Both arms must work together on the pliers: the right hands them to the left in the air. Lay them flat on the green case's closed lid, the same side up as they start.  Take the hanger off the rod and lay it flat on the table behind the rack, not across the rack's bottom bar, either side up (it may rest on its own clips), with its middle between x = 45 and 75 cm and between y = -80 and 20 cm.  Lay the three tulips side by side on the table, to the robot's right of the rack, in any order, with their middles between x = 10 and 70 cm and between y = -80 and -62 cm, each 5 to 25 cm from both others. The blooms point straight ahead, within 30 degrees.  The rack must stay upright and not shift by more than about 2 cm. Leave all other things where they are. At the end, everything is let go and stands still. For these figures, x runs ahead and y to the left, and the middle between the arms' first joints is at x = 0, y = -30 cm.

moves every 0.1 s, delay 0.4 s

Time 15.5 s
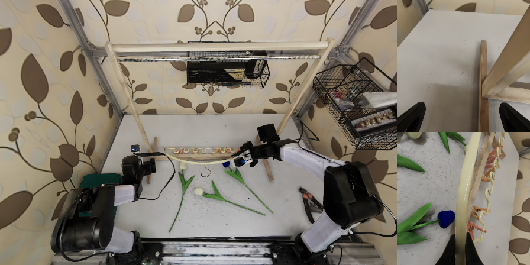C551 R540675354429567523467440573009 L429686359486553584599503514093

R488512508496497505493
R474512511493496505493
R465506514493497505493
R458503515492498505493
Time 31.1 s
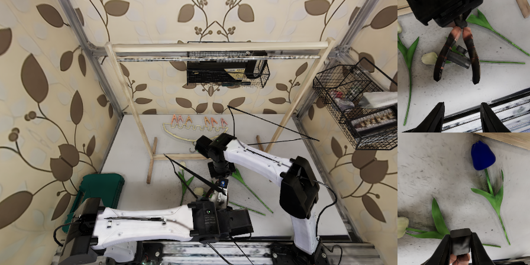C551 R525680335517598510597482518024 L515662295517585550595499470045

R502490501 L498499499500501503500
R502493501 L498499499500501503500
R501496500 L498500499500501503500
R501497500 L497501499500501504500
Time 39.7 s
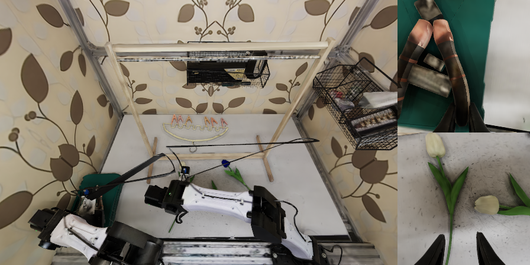C551 R485683317509587549599499484038 L401684294492590543599503514016

L510502513509504496490
L510502513509504495490
L510502513509504495490
L510501512508503495490
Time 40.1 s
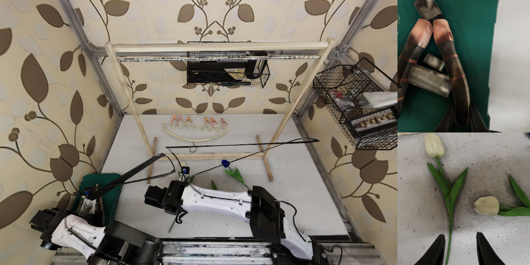C551 R485683317509586550599498484038 L400685295490589545599505512016

L509499510507503496490
L507498508505502497490
L505498506504502498490
L503498504503501499490
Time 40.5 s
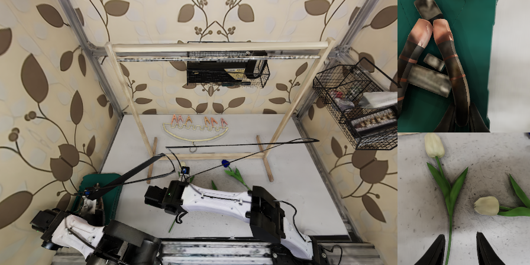C551 R485683317509586550599498484038 L400686296492588547599503512016

L501498502
L501498502
hold
hold
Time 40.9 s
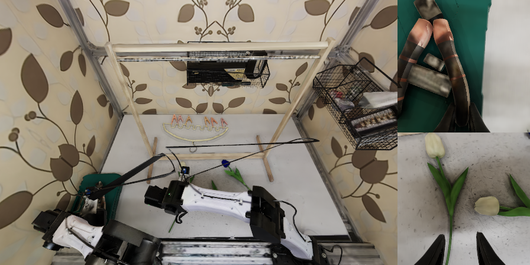C551 R485683317509586550599498484038 L402686297494586550599501510016

hold
hold
hold
hold
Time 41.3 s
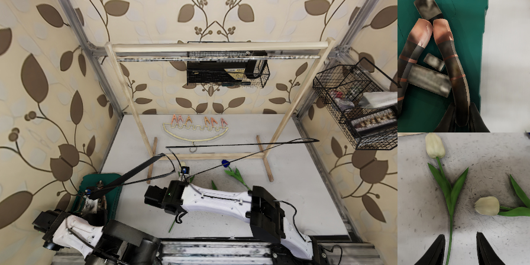C551 R485683317509586550599499484038 L403686298495585552600500510016

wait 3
R498505502 L499500500500500500525
R495509504 L499500500500500500525
R489521507 L499495499500500500523
R484534510 L499491498
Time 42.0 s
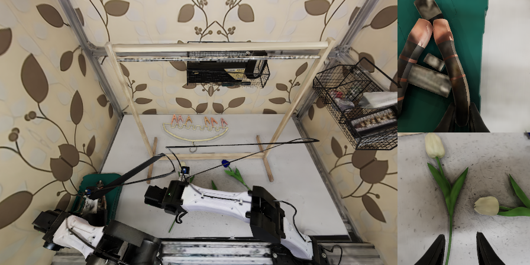C551 R485683317509586550599498484038 L402686298495585552600500510016

R486543509 L499477498498500500517
R491544508 L500466498498500499516
R495534507500501501494 L503465497497500498525
R498527506500501501494 L507470495497499496517
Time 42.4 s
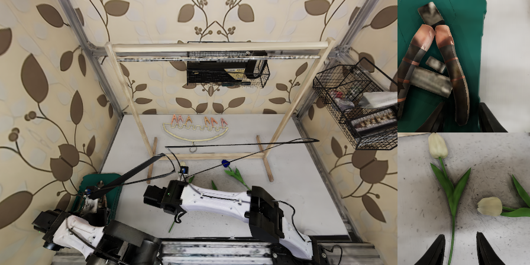C551 R484683317508586550599499485038 L403685299495585553600500510041

R500522505 L510481494496499495517
R501521504 L510487494496499494509
R503518503 L508493495496499495507
R504517503 L507497495497500496500
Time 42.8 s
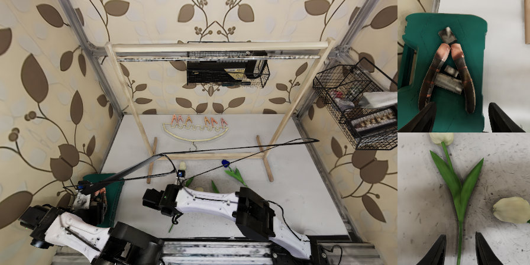C551 R480694319508586550599499486034 L400674299491583555599504510070

R505516502 L505500495497500496500
R505515502 L504501496497500497500
R506515502 L503501497497500498500
R506515502 L502502497497500498500
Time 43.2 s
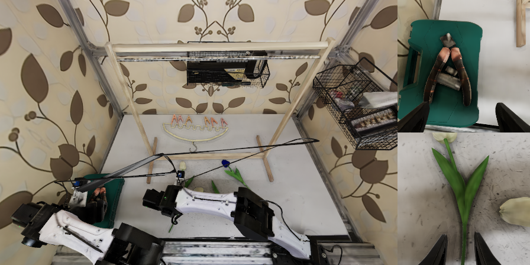C551 R479696319507586550599500486033 L401668299492584554599503510083

R505514502 L501502496497499498500
R503509502 L501502497497499498500
R500503501 L500502497
L500502497
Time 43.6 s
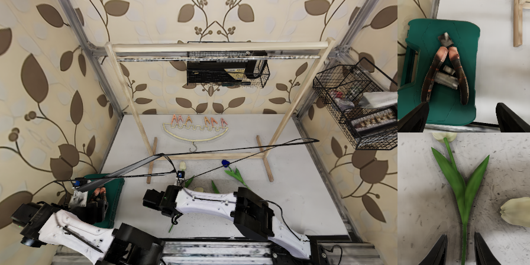C551 R479697319507586550599500486033 L402668299494584554600501510084

L499502497
L499501498
hold
hold
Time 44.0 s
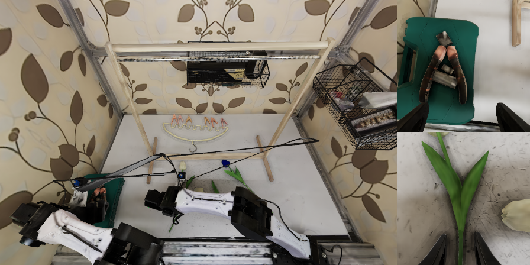C551 R480700320509586550599498485033 L402668299495585553600500510084

hold
hold
R501500500500500500468
R500500500500500500468
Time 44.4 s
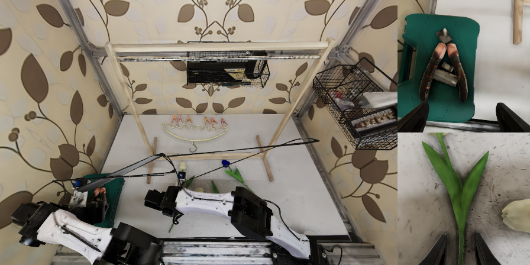C551 R480700320509586550599498485033 L402668298495586552599500510084

R501500499500500500488
hold
hold
hold
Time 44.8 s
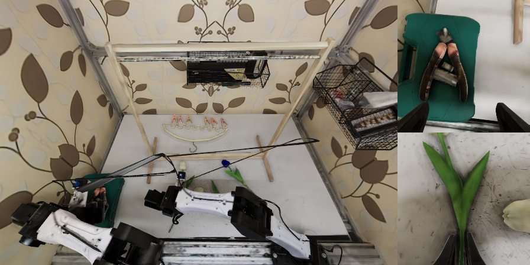C551 R480700320509586550599499485008 L402668298495586551599500510084

R502493498
R501486496
R501468493
R501451489
R507441489
R513438490502500503497
R534449491503500503497
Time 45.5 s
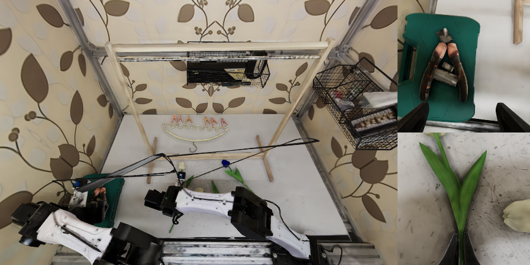C551 R480700320508586550599499485005 L402668298495586551599500510084

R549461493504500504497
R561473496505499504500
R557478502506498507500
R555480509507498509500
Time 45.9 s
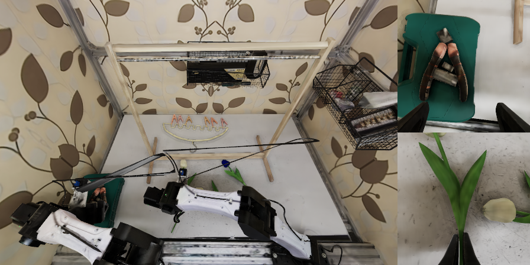C551 R483691318512587548599495485005 L402668298495586551599500510084

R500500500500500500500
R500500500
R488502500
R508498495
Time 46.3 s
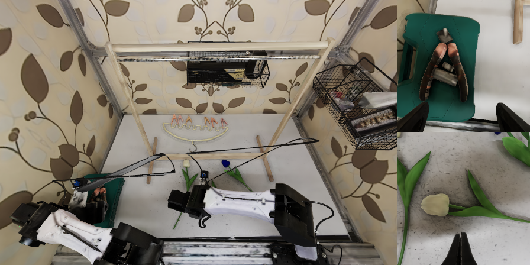C551 R506686313516587547598489486000 L402668298495586551599500510084

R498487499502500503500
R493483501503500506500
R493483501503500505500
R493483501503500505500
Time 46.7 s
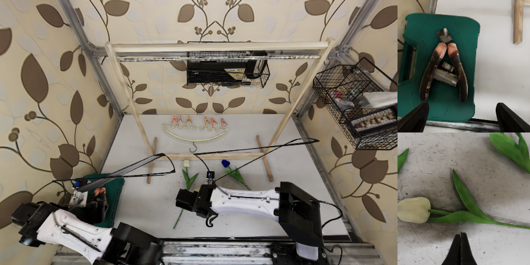C551 R514690313520587545598485486000 L402668298495586551599500510084

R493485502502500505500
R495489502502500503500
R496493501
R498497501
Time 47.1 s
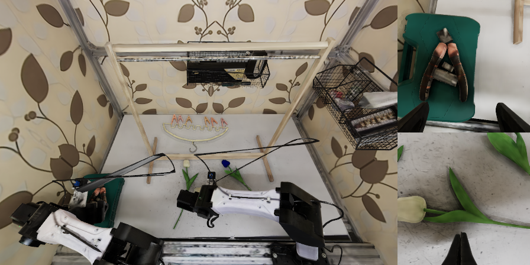C551 R514689313520587545598485486000 L402668298495586551599500510084

hold
hold
hold
R492498502501500501514
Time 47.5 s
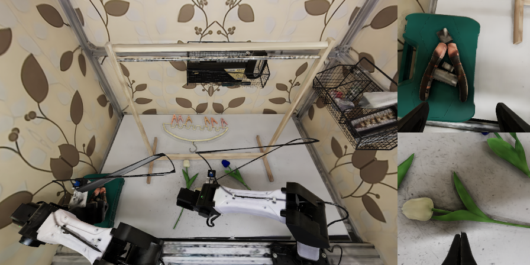C551 R513687314517587546598489486000 L402668298495586551599500510084

R485497503501500502508
R468496506502500503517
R456500508502501503510
R454506508502501501518
R460510507501501500511
R474510505501501498510
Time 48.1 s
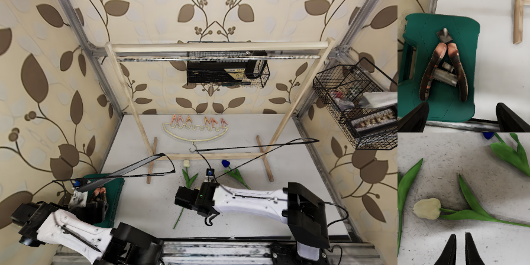C551 R509683314513587548599493485012 L402668298495586551599500510084

R482510505500501497505
R492512503500501496500
R496515502500500495500
R501516500499500495500
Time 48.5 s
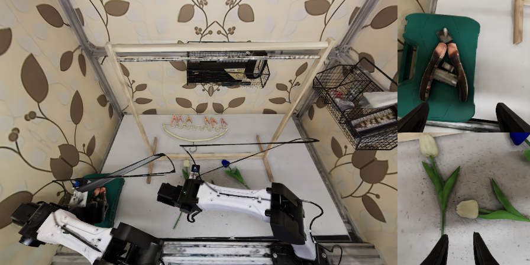C551 R494680317507586550599501485030 L402668298495586551599500510084

R501517500499500495500
R501516500499500496500
R501516500499500496500
R501516500499500496500
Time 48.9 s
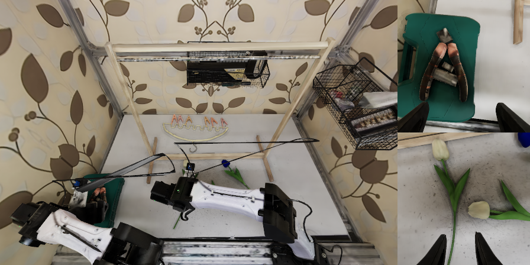C551 R489679318506586551599503484035 L402668298495586551599500510084

R500516500499500496500
R500514500500500497500
R500509500
R500502501
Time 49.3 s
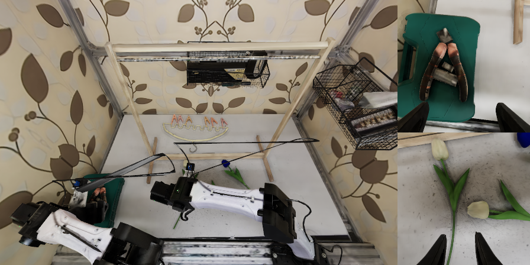C551 R489679318507586551599502484035 L402668298495586551599500510084

hold
hold
hold
hold
